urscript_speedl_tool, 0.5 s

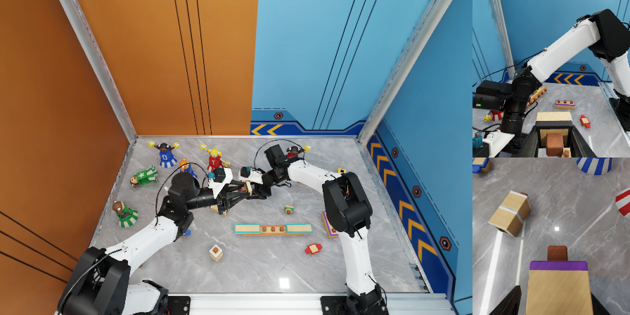R 50 834 527, -71 70 -1, 0 1 100, 62. L 27 616 392, 98 1 21, 21 2 -98, 31. Camera 883, 0 77 64, 100 0 0

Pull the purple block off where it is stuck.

speedl(in_tool([0.010, 0.002, -0.089, 0.00, -0.01, 0.04]), a=5) # right
rq_move(85) # right
speedl(in_tool([-0.052, -0.053, 0.052, 0.16, -0.36, -0.23]), a=5) # left
rq_move(255) # left
